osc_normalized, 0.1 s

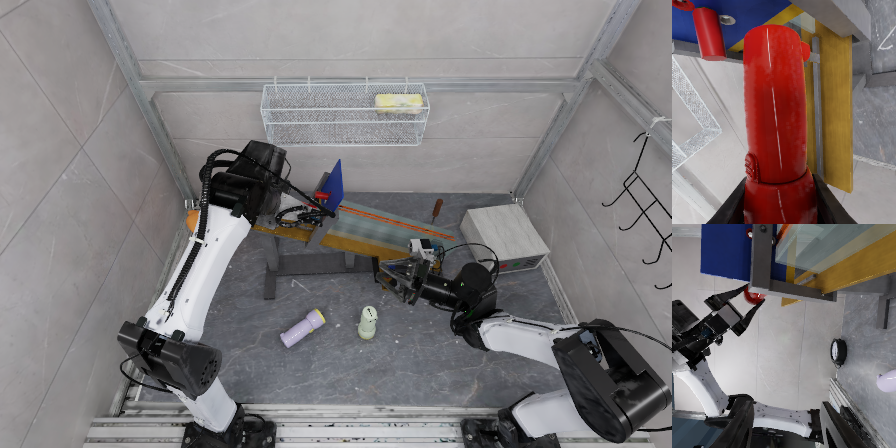R 284 -33 246, 34 94 6, 5 5 -100, 49. L 407 206 336, 65 2 -76, -72 31 -62, 44. Camera -114 72 896, 63 0 -77, -1 -100 0

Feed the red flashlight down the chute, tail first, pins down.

[0.005, -0.004, 0.000, -0.002, 0.010, -0.014, -0.07, 0.019, 0.005, -0.008, 0.000, 0.000, 0.000, 1.00]
